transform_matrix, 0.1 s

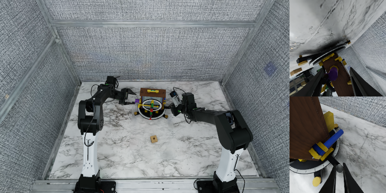R 468 -119 62, 63 45 -63, 59 -81 1, 16. L 508 129 87, 15 -83 -54, 88 -14 46, 61. Camera -119 60 885, 63 0 -78, -1 -100 0
right matrix: 0.505 0.585 0.635 0.468 0.370 -0.811 0.454 -0.119 0.780 0.006 -0.625 0.062; gripper: 0.016
left matrix: 0.455 0.878 0.151 0.508 0.547 -0.141 -0.825 0.129 -0.703 0.458 -0.544 0.087; gripper: 0.061

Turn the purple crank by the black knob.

right matrix: 0.521 0.586 0.621 0.465 0.376 -0.811 0.449 -0.120 0.766 0.000 -0.643 0.058; gripper: 0.015
left matrix: 0.226 0.974 -0.011 0.482 0.557 -0.138 -0.819 0.128 -0.799 0.179 -0.573 0.082; gripper: 0.062
